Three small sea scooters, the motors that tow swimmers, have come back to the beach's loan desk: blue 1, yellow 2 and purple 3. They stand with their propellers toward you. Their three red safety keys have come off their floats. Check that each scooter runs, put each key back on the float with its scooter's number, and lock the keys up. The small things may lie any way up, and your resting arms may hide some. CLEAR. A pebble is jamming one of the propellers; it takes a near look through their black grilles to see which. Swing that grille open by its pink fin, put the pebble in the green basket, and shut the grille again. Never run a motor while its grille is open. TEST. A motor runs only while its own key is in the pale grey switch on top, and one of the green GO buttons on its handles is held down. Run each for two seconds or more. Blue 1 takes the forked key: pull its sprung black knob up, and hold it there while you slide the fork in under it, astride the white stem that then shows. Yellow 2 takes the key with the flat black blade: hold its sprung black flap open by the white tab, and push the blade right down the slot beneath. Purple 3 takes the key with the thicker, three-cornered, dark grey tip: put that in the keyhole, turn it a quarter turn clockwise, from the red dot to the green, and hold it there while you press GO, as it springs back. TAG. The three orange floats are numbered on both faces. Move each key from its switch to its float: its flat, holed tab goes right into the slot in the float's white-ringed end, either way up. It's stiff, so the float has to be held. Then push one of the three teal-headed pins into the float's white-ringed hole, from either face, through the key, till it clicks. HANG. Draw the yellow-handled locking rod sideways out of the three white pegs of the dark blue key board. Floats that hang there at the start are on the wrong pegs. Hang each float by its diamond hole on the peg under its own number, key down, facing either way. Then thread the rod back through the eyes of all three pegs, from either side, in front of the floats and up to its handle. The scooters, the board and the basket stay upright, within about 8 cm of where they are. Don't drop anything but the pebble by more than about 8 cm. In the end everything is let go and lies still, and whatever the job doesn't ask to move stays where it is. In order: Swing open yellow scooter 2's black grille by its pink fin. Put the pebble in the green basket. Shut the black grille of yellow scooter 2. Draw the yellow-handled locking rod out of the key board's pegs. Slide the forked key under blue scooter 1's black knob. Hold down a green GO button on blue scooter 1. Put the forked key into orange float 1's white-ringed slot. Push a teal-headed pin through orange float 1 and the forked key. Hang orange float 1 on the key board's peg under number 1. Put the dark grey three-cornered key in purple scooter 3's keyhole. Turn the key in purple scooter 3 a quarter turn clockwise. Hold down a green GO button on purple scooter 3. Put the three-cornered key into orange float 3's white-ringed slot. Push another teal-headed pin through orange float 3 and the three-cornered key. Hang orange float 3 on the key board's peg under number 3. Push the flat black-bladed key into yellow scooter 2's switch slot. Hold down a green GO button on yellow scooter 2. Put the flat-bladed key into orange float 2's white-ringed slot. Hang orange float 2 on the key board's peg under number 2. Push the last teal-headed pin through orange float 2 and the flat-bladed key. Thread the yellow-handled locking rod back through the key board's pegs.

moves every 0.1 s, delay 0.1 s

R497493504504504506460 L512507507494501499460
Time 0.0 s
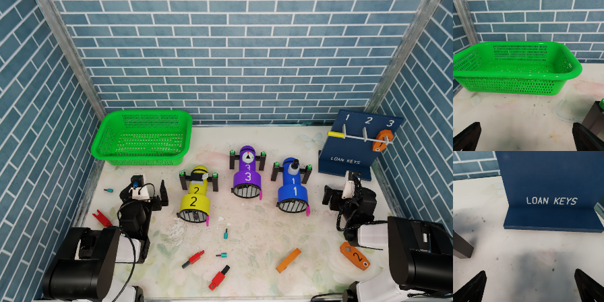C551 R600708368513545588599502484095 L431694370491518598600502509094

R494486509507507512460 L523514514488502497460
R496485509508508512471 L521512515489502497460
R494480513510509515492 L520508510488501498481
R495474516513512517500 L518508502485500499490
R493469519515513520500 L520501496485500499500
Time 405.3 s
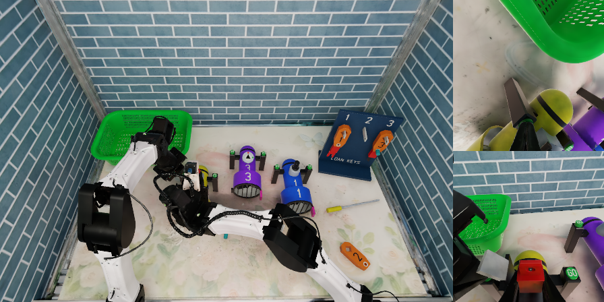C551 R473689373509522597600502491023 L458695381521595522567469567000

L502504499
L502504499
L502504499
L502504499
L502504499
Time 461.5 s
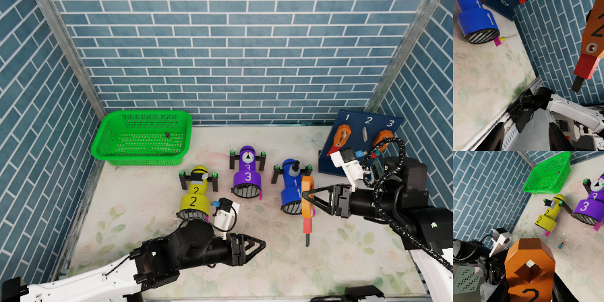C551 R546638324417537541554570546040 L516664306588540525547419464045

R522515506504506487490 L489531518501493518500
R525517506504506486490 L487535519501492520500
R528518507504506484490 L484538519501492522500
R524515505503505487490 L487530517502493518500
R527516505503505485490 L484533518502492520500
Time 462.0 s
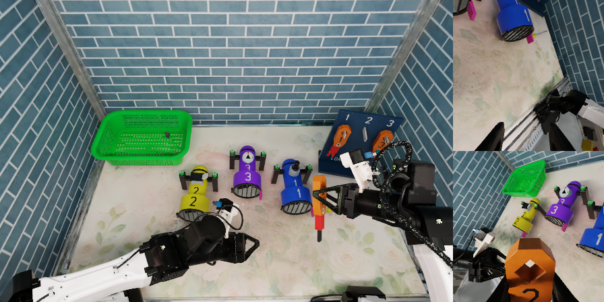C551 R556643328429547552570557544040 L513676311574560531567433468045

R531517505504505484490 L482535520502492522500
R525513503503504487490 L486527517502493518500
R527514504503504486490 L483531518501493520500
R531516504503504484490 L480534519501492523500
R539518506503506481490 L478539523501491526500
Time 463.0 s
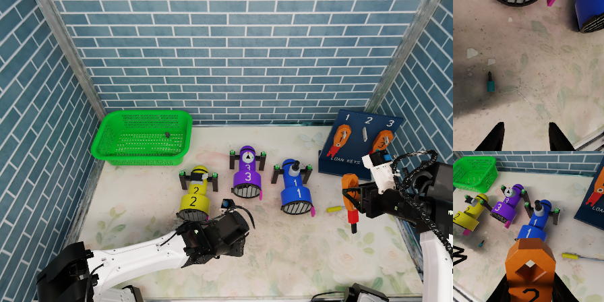C551 R580652334459562567591520537040 L504699321532586538594474479045

R520513500499502491490 L481521512501495516500
R516513499499501493490 L482517510501495514500
R515513499498501494490 L483514510502496512500
R515513499498502494490 L484515510502496512500
R513512499498502495490 L484515509501496512500
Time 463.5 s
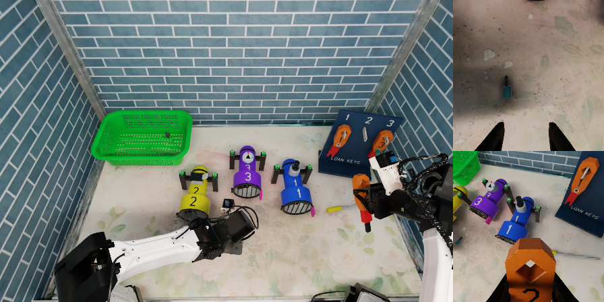C551 R588654335469565570594507534040 L501705325518590540598488482045

R511511499498501496490 L485513508501496511500
R511511498498501497490 L486511507501497511500
R510511499498501497490 L485511507501497510500
R509511498498502497490 L485512507501497510500
R507510498497501498490 L485511506501497510500
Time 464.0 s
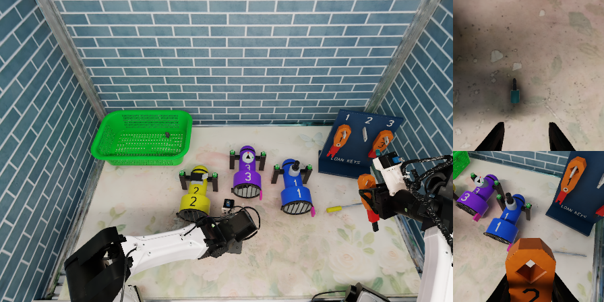C551 R593655336475566571594500533040 L499708326511591540599496484045

R505509497497501500490 L487509505501497508500
R503508497497501501490 L488506504501498507500
R501507497497501501490 L489505503501498506500
R500507497497501502490 L489505503501498506500
R500507497497501502490 L489505503500498506500
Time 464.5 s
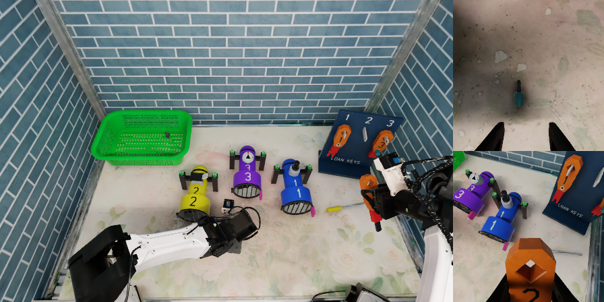C551 R594655336477566571594498533040 L498710327507591541599499484045

R500507497497501502490 L491504502500498505500
R499507497497501502490 L494503501500499503500
R499506497 L497501500
R499504497
R500502498
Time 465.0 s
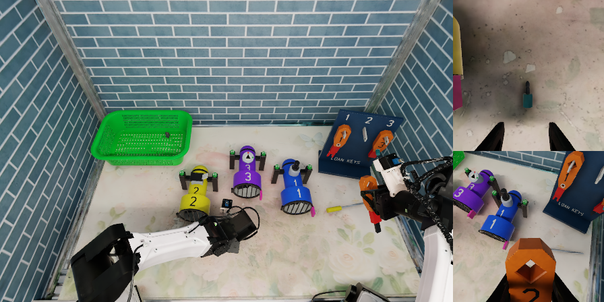C551 R594657336477567570595499533040 L496710328503591541599503486045

R500502498
hold
hold
hold
hold
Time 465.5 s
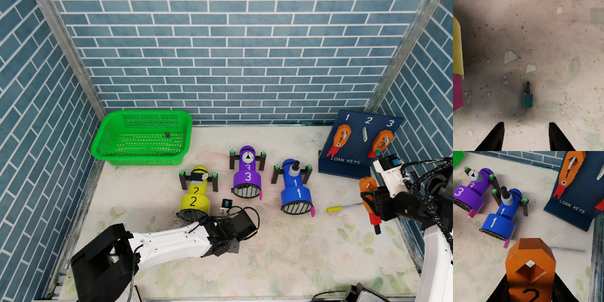C551 R594657335476568569595500532040 L496710328503591541599503486045

hold
L501505502
L501510503499499500500
L502514505
L503517506
L503512504
L503511504
L503511503
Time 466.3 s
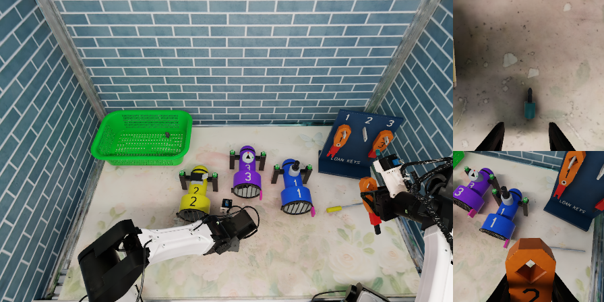C551 R594657335476568569595500532040 L496714330501591541599505487045

L503512503
L503514502
L503513502
L503513503
L502510502
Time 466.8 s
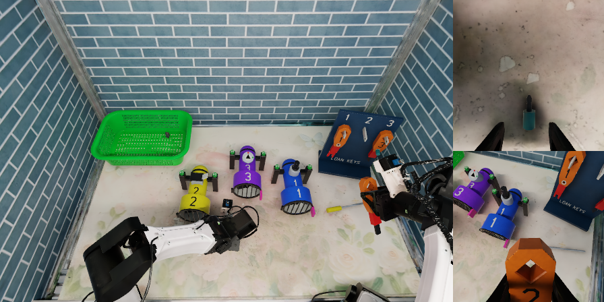C551 R594657335476568569595500532040 L496717331501591541599505487045

L503507500
L503505498
L503505498
L502505498
L502505497
